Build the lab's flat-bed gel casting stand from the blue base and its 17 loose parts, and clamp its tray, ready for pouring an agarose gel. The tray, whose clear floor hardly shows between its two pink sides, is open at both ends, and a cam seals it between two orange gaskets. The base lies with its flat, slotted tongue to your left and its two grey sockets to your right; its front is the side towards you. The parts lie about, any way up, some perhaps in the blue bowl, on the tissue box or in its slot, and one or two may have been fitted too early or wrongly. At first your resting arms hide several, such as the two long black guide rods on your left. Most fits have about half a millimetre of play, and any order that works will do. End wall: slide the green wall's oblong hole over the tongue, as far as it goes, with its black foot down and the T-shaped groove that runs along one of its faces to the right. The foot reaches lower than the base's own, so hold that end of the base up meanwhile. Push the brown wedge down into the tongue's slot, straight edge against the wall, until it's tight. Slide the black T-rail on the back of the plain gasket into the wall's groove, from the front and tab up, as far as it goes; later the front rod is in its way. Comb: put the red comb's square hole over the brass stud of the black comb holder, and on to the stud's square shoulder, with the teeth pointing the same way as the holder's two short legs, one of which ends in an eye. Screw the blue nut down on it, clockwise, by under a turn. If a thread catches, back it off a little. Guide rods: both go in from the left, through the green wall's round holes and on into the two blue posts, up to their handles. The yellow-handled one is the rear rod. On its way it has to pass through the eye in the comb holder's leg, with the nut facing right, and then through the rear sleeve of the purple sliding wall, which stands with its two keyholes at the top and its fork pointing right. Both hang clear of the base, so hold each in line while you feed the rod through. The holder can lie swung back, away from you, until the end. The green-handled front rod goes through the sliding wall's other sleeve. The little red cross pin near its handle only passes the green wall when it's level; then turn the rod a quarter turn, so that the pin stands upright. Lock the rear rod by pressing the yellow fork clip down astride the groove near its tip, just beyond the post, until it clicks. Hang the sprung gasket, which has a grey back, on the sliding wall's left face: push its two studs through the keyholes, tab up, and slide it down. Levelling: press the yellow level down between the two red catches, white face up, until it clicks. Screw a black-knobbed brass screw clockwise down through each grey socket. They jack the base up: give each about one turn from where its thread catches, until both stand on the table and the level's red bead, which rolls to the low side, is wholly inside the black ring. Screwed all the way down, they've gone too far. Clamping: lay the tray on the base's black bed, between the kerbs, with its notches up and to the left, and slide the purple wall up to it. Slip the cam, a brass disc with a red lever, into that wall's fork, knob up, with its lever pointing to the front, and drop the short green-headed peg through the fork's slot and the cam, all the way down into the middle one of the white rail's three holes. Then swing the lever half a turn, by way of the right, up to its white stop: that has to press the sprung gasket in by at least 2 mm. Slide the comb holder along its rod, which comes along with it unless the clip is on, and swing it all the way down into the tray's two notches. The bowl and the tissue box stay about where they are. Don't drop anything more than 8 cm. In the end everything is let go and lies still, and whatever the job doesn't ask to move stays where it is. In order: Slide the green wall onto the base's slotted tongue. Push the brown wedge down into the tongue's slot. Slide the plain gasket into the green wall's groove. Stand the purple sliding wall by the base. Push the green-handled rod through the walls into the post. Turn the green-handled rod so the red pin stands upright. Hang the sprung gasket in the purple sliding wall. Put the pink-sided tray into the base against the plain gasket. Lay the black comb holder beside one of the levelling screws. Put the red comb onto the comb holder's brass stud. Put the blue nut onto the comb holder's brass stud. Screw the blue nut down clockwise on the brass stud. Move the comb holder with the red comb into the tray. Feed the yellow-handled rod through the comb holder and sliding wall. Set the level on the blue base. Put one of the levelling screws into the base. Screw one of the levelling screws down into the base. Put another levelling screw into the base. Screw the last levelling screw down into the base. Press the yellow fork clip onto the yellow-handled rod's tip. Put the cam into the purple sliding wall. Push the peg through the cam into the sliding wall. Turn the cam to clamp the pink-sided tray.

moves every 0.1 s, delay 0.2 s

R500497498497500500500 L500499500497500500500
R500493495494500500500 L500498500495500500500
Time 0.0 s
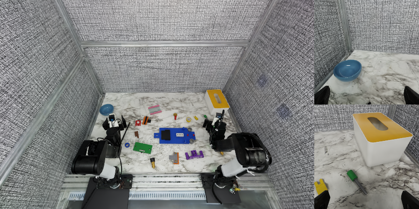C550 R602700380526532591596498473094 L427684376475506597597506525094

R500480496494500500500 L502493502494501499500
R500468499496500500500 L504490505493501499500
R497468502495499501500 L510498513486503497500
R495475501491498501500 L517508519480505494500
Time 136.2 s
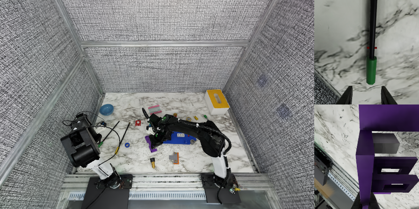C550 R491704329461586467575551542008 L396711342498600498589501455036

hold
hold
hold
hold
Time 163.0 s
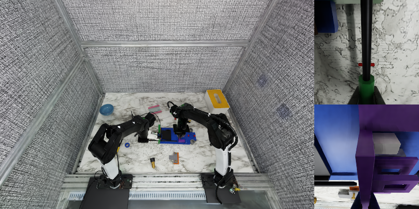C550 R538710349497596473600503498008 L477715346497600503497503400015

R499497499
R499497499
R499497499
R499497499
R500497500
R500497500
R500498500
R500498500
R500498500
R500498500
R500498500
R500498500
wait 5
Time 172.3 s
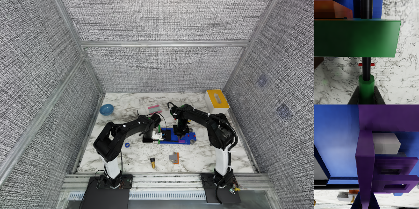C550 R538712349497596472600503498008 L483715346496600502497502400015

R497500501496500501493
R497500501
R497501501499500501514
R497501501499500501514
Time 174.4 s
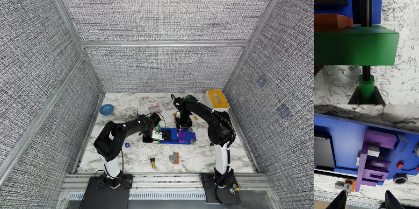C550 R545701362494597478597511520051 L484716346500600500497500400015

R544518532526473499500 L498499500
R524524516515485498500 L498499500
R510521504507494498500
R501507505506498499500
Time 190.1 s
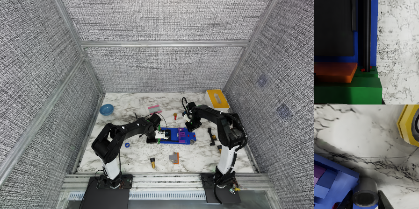C550 R562719369498600500588502547032 L496716346524597509496510401015

R497504500 L502491518537495500490
R497504500 L501491516534495500490
R497503500 L500491513531495499490
R497504500 L499496507522497500490
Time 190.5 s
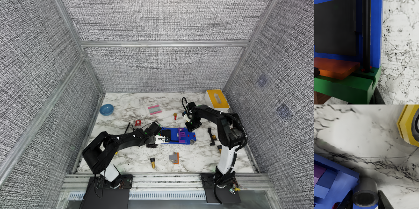C550 R562719369498600500588502547032 L497716347525589539495542409015

R497504500 L497500501514498501490
R497503500 L498500500507499501490
R497503500 L498500500504499501490
R497504500 L498501500
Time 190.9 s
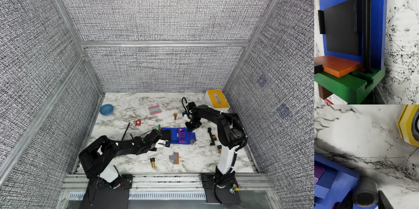C550 R562719369498600500588502547032 L497716347525581554495556418016

R497503500
R497504500
R497503500 L498501500
R497503500
R497503500
R497504500
R497504500
R497503500
R497503500
R497503500
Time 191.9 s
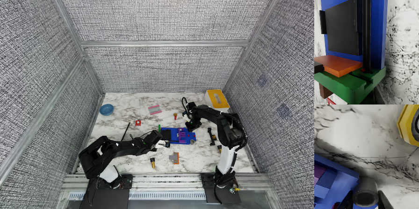C550 R562719369498600500588502547032 L497716347524580555495557418016

R497504500
R497504500
R497503500
R497504500
R498502500 L498500501
R498502500500500501490 L499500502
R498502500 L498500502
R498502500 L499500502
R498502500500500501517 L499500502500499500519
R498502500500500501517 L499500502500499500519
R498502500500500501515 L499500501500500500516
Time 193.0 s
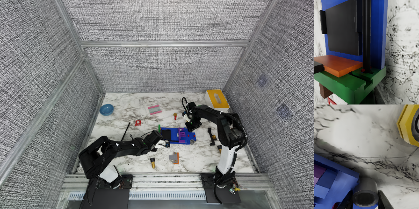C550 R562719369498600500588502547033 L496716347524580555495558419017

R502500498 L504495501
R504500498500499497500 L507493501501501496500
R504500498500499497500 L508493501501502496500
R504500498500499497500 L501486491499501497500
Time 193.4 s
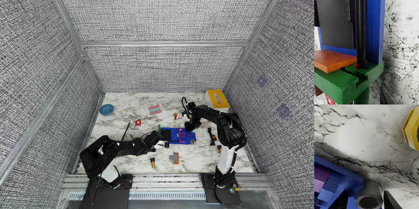C550 R561719369495600500588505547047 L494717347520581555494557418033

R504500498500499497500 L494479480497500499500
R504500498500499497500 L488470475494493497500
R504500498 L485470473490486495500
R505486493498499497500 L482477486483469489500
R507471488497498495500 L480481499479454483500
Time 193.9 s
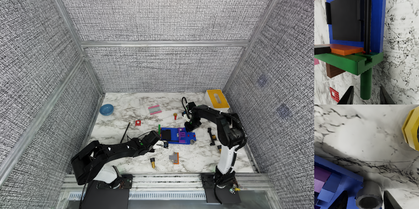C550 R561719369495600500588505547047 L491709343521581554500555417033

R501451485498494496540 L478488510476443479500
R494431486502490498540 L475494515475436478500
R476422477508479503521 L475499515476435479500
R463425463510471506500 L476499515477435480500
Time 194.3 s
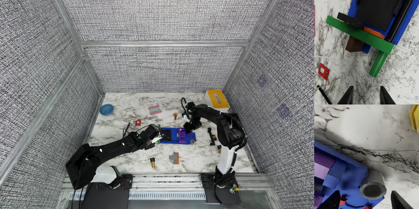C550 R560713366499600496587503550086 L486702347512588547550536421033

R456444446509463508500 L475496515479436482500
R455462438508460509500 L474494516480437484500
R460482433507459510500 L476488512483446487500
R462490434508459512500 L478484509486455490500
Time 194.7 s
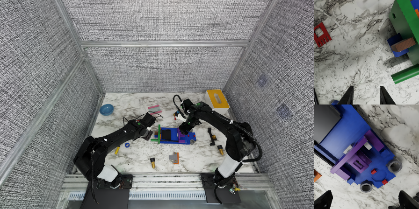C550 R546695352491599506564501577087 L478701355502594534593510465033

R463502438510461514500 L487481505492473494500
R463509444511462516500 L495481504496487497500
R468522458509471515500 L499489499497496499500
R472530471508479513500 L500496497497499500500
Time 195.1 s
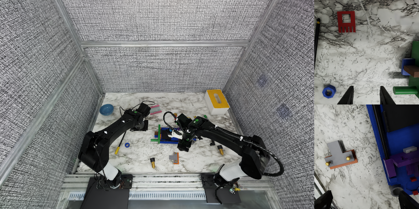C550 R536699327482598503525502597087 L473694360500596528600500499033

R482525487505489509500 L500500496497499501500
R489516496502496506500 L500500497
R489502505502499506500 L500500498
R491497505502500505500
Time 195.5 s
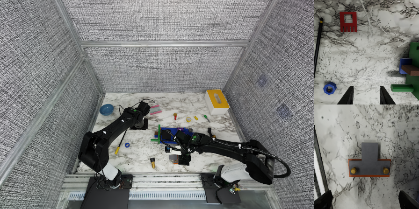C550 R534711317479598501508501600087 L473693360500596527600500499033

R493494504501500504500
R494493503501500504500
R495493502501500504500
R495493503501500504500
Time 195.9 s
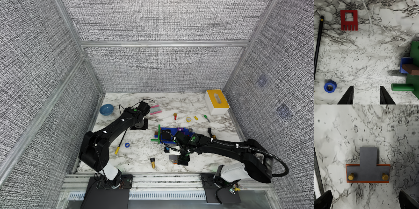C550 R533712318478597501508500600087 L473693360500597526600500500033

R496493502501500503500
R497494502
R497494502
R498495502
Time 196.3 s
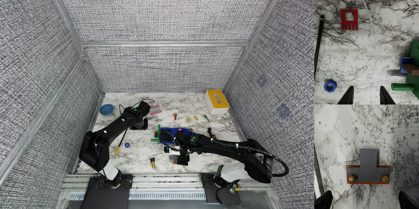C550 R532712318476597501508501600087 L473693360500597525600500500033

R498496502
R498497502
R498498501
R498498501
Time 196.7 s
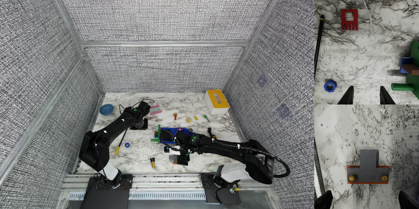C550 R532711318475597502508500600087 L473693360500597525600500500033

hold
hold
hold
hold
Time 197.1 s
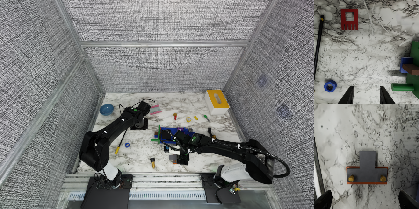C550 R531710319474597502508500600087 L473693360500597525600500500033

hold
R494511504501500502500
R487522507502500505500
R487530506501500504500
R493535500499500501500
R498527498498500499500
R501519496498500498500
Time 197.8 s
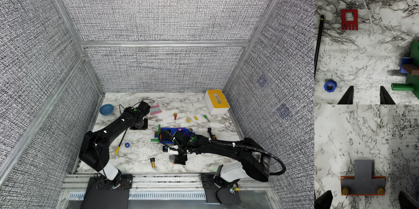C550 R528717320472596503508499600087 L473693360500597525600500500033

R502512495
R504511494
R504510494
R505510494
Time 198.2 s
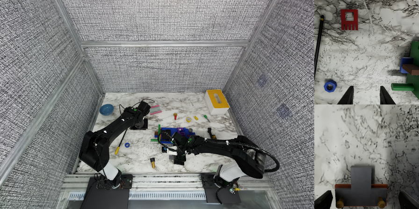C550 R527718321472596504508499600087 L473693360500597525600500500033

R505510493
R505510493
R504509494
R503505497
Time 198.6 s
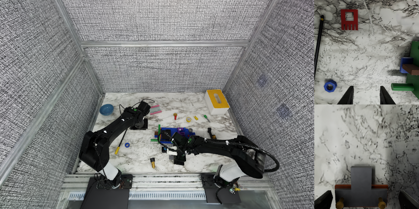C550 R528720320472596503507499600087 L473693360500597525600500500033

R501502499
hold
hold
R500500500500500500475
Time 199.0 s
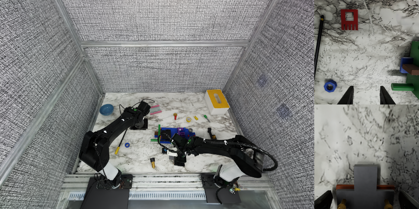C550 R528721319474596502508500600087 L473693360500597525600500500033

R500500500500500500475
R500500500500500500487
R500500500500500500495
R500500500500500500495
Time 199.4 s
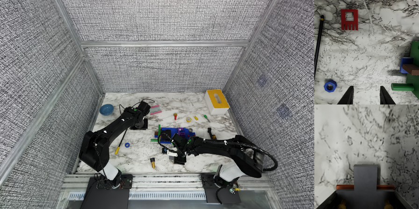C550 R528721319474596502508500600068 L473693360500597525600500500033

R500500500500500500495
R501488499499501500505
R502477498497502500500
R489458510497507508500
R473441524498512517500
R459434544500517529500
R454435555501521537500
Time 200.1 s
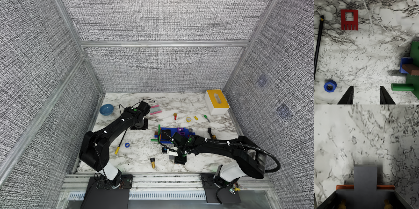C550 R526713321469595501512503599068 L473693360500597525600500500033

R459440564502521542500
R460440570505520545500
R469439575509517548500
R477442574512514549500
